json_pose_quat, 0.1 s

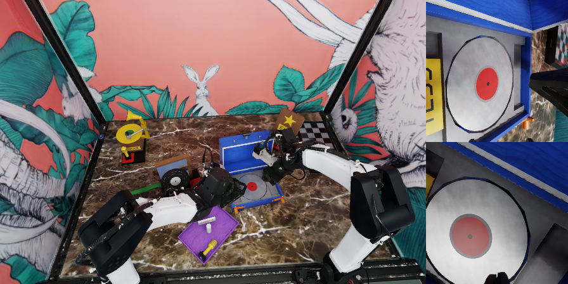R 333 -159 75, 15 36 -92, 62 -76 -20, 0. L 285 -60 93, 45 -68 -58, 10 -61 79, 36. Camera -86 54 827, 63 -3 -78, -6 -100 -1
{"right": {"position": [0.333, -0.159, 0.075], "rotation": [0.152, -0.929, -0.311, -0.130], "gripper": 0.000}, "left": {"position": [0.285, -0.060, 0.093], "rotation": [0.417, 0.878, 0.144, 0.187], "gripper": 0.036}}

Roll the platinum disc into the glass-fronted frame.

{"right": {"position": [0.335, -0.159, 0.059], "rotation": [0.154, -0.929, -0.311, -0.131]}}
